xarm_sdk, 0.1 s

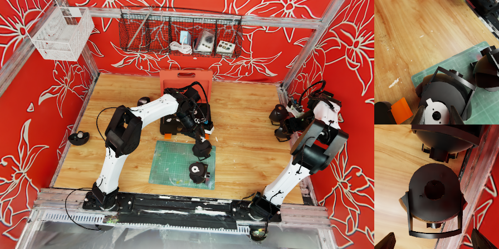R 357 -495 104, 16 4 -99, 27 -96 0, 79. L 277 -65 117, -34 -59 -73, -87 50 0, 26. Camera -153 -9 897, 54 1 -84, 6 -100 2
right.set_servo_cartesian([357.2, -494.5, 104.3, 179.9, -9.8, 15.6])
right.set_gripper_position(694)
left.set_servo_cartesian([276.6, -65.4, 117.5, 179.8, -42.9, -119.6])
left.set_gripper_position(228)

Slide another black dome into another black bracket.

right.set_servo_cartesian([362.6, -496.1, 88.7, 180.1, -10.2, 15.4])
right.set_gripper_position(692)
left.set_servo_cartesian([274.7, -64.4, 104.3, 178.4, -42.6, -118.5])
left.set_gripper_position(198)
